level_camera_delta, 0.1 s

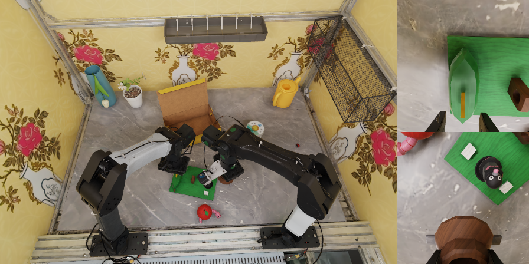R 91 795 335, 2 100 -2, -47 2 88, 39. L -103 850 369, -1 100 -1, 97 0 -24, 30. Camera 919, -1 84 55, 100 2 0

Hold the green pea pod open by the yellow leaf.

R500500500500500500489 L501514501501500500501
